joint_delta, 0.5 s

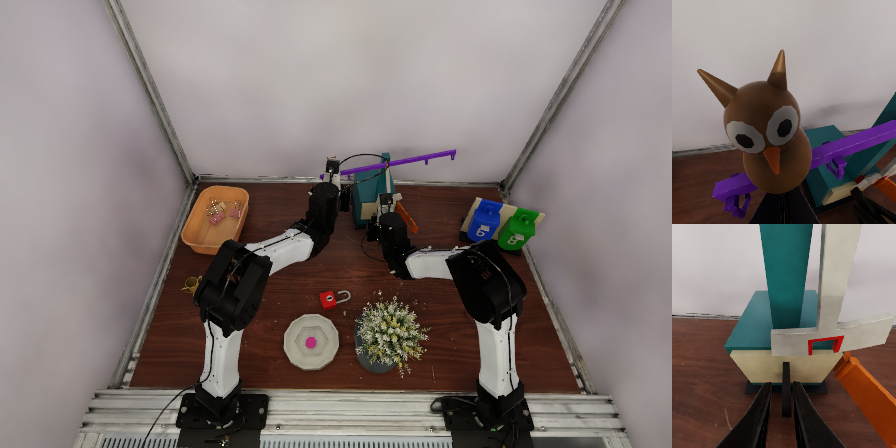R joints 30 120 66 33 22 8, 517 -80 94, 93 9 -35, 10 -100 0, 20. L joints -31 114 77 29 -21 -2, 534 54 224, 98 -16 -13, -16 -99 -2, 0. Camera -147 63 894, 62 -1 -79, 0 -100 2

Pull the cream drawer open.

R501499501494503501483 L499463515468500500500
